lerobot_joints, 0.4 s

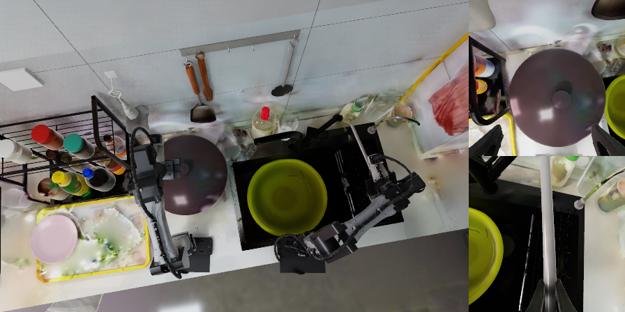R joints -57 88 77 -56 -32 -71, 263 -472 189, 62 2 -79, 28 -94 20, 12. L joints 14 76 99 -83 7 12, 274 277 312, 50 0 -87, 1 -100 1, 93. Camera -4 11 1423, 26 2 -97, 0 -100 -2
{"right_j1.pos": -57.2, "right_j2.pos": 88.2, "right_j3.pos": 76.8, "right_j4.pos": -56.3, "right_j5.pos": -31.9, "right_j6.pos": -71.1, "right_grip.pos": 13, "left_j1.pos": 13.9, "left_j2.pos": 76.2, "left_j3.pos": 98.5, "left_j4.pos": -83.3, "left_j5.pos": 7.2, "left_j6.pos": 11.5, "left_grip.pos": 100}

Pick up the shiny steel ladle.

{"right_j1.pos": -51.6, "right_j2.pos": 79.3, "right_j3.pos": 79.0, "right_j4.pos": -62.6, "right_j5.pos": -36.0, "right_j6.pos": -72.2, "right_grip.pos": 0, "left_j1.pos": 13.9, "left_j2.pos": 76.7, "left_j3.pos": 99.5, "left_j4.pos": -84.6, "left_j5.pos": 8.9, "left_j6.pos": 4.9, "left_grip.pos": 95}
